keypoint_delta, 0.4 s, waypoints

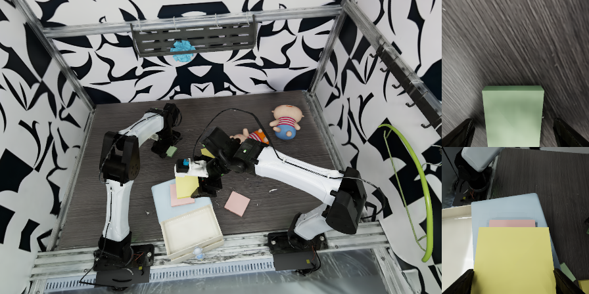R -101 685 317, -70 70 -11, -17 -2 99, 74. L -261 894 586, -15 99 8, 45 -1 89, 78. Camera 909, -2 83 55, 100 2 0

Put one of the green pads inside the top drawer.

R472530498499501512503503483 L499500500498500496503500504
